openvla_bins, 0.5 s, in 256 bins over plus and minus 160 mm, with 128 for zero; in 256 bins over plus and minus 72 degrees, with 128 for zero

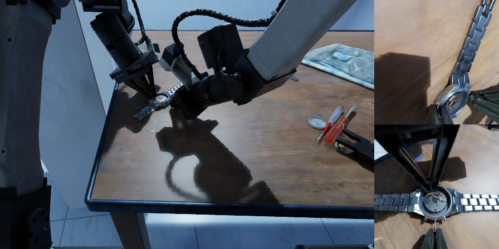R -29 -51 588, -63 13 76, 60 -54 59, 5. L -87 -74 613, 46 76 46, 83 -18 -53, 8. Camera 377, 1 -74 -67

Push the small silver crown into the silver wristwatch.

123 125 131 128 128 128 0 128 128 128 128 128 128 6
